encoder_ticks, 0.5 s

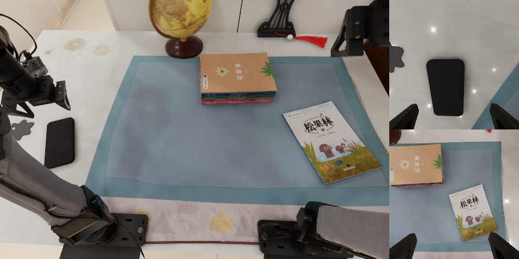R joints -13 76 99 -85 -6 -12, 272 -271 300, 48 1 -88, 1 -100 -1, 92. L joints 34 100 80 -65 0 16, 277 423 95, 5 5 -100, 31 -95 -3, 92. Camera -43 0 545, 51 5 -86, 5 -100 -3
1897,2908,3169,1086,1977,1912,92,2433,3186,2958,1310,2047,2227,92

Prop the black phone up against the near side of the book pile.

1897,2908,3169,1086,1977,1912,92,2459,3244,2934,1331,2028,2242,92
